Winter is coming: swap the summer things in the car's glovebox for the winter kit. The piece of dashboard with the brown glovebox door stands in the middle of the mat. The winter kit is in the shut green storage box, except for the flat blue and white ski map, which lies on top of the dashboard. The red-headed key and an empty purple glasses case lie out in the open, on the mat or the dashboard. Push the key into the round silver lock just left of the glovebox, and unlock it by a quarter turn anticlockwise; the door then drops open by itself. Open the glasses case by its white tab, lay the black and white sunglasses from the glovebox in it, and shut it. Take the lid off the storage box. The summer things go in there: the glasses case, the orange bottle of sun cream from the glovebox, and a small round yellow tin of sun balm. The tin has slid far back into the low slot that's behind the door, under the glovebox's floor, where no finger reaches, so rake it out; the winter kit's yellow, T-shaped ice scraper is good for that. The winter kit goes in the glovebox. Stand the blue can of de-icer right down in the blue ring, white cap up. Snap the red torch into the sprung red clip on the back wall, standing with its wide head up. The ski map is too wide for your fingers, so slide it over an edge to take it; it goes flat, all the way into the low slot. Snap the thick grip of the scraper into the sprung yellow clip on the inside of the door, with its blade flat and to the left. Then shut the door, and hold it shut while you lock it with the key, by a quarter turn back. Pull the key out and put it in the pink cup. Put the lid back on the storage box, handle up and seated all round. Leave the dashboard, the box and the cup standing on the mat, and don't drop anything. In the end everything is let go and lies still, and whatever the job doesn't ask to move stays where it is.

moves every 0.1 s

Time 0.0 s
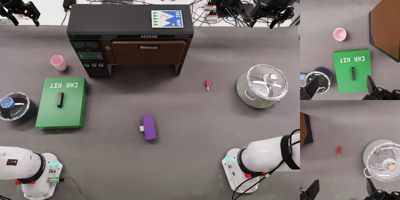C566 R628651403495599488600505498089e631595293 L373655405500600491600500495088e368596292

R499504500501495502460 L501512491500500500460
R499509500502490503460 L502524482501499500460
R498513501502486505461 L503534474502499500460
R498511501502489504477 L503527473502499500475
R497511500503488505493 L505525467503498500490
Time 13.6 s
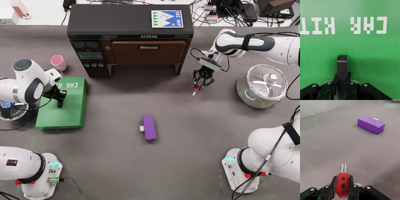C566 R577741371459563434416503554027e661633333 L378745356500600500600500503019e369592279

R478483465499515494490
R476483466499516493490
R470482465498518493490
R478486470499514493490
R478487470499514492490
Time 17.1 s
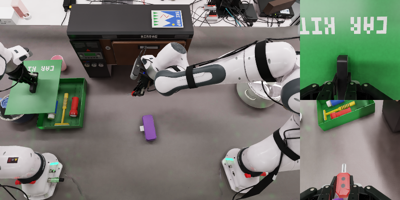C566 R486715353449585486516526595027e611606311 L357711363501600502600499504019e365592254

R487490516506515495490 L471510539497502501490
R487489515506515496490 L470511541498502501490
R487488517507516497490 L468511543
R486487519508518497490 L465510546
R490489515506514498490 L471509539
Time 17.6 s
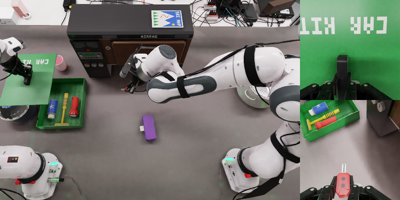C566 R476713357453588502535517592027e602607307 L346711376500600501600500504019e364591269

R491487514506514498490 L470510540
R491486516507516499490 L470510542
R490485519508518499490 L467510545
R493487514506515499490 L473510538
R494487512506514500490 L473511540
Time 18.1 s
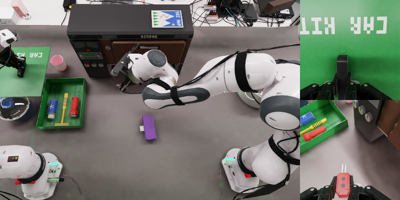C566 R470710361456588515548509587027e596608303 L336711386499600501600501503019e362593280

R494486514507515500490 L473512541
R494486517508517500490 L470511545
R496488514506514501490 L475511539
R495488512506514501490 L473512541
R496489514506515501490 L472513542
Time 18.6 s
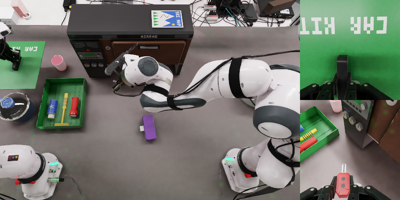C566 R466706363459586529561502579027e591608299 L327711396499600501600501503019e360596291

R495489516507517501490 L469513546
R496492513505514501490 L474513539
R495492514506515501490 L473521539
R494492516507516502490 L472528539
R493492517507517502490 L472531538
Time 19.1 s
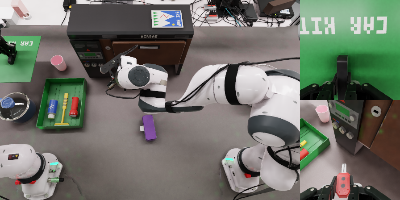C566 R463702366464583543573497568027e587609294 L317712407499600500600501503019e358601302

R492491517508518503490 L476542531
R491490517509519503490 L481552523
R493491517508518503490 L487553517
R493491516508519503490 L490556515
R493490517509520504490 L491557514
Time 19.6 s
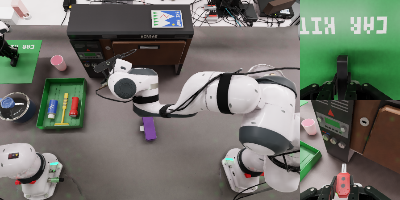C566 R459698369473576559587493549027e581612289 L310727412499600498600501503019e354608313

R495490517509518504490 L492552513
R494489517510520505490 L493554512
R494488519511522506490 L495556511
R494486519512524507490 L497559511
R493486519512524508490 L498561510
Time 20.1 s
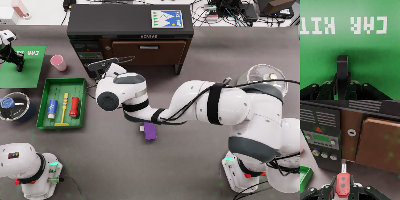C566 R456693371486567573597494525027e574617285 L309742412499600498600501503019e353614320

R495490516510518507490 L499549510
R494491524509516506490 L498542509
R495491531509515506490 L498534509
R496492532508514505490 L498528509
R495495531506510504490 L498524509
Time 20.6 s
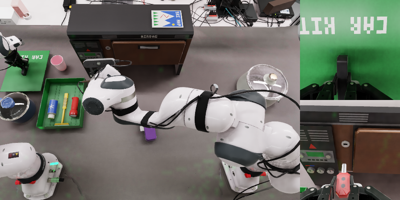C566 R453689377496559580600498507027e567624284 L309752413499600498600501503019e351619324

R496499528504506502490 L498522508
R498501525502504501490 L498521508
R500501524501504501490 L498520507
R502501523500503501490 L498520507
R502502522 L499520507
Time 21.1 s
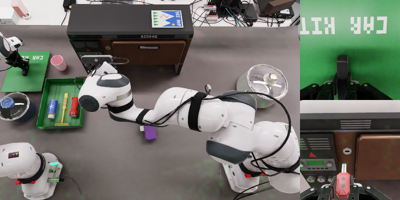C566 R451689382497556583600500504027e564629286 L309754413499600498600501503019e351620325

R503503521 L499520507
R503504520 L499520507
R503504516 L498519507
R503505513 L498518507
R504505510 L498517507
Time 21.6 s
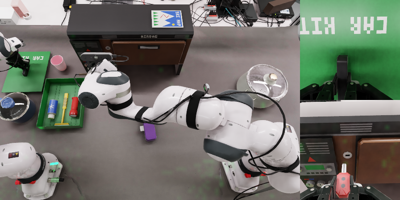C566 R451688385497555583600500503027e563631287 L309755413499600498600501503019e351620326

R504505509 L499517507
R505505509 L499517507
R505505509 L499516506
R505505508 L498511504
R503503505 L499505503
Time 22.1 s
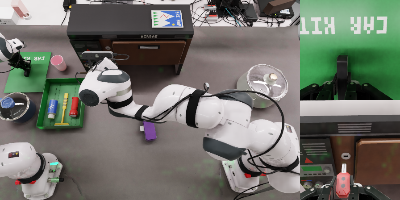C566 R452689387498556583600500502027e563632288 L309759414500600500600500503019e350623327

R500500500500500500490 L500500500
R500500500
hold
hold
hold
L500500499500500500528
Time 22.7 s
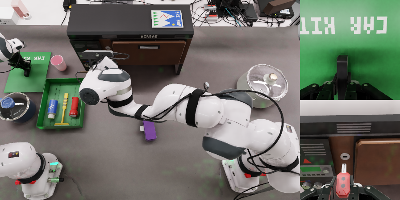C566 R452689388498557582600500502027e563632289 L309759414500600500600500503019e350623327

L500500499500500500528
L500500499500500500528
L501501498499500500519
L502502497499500500507
L502502497
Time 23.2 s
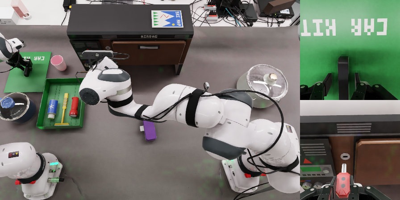C566 R452689388498557582600500502027e563632289 L308758415500600500600500502047e350623327

L502502497
L502502497
L501502497
L501502496
L501501497
L501500497
R501498500 L501485498
R501498500 L501469499
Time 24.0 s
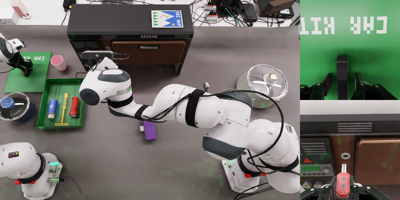C566 R452690387498557582600499503027e563632289 L309759415500600500600500502047e350623327

R501498500 L501457499
R501499500 L508448494502504502500
L514446487504508504500
L519449479505511505500
L525453472506513505500
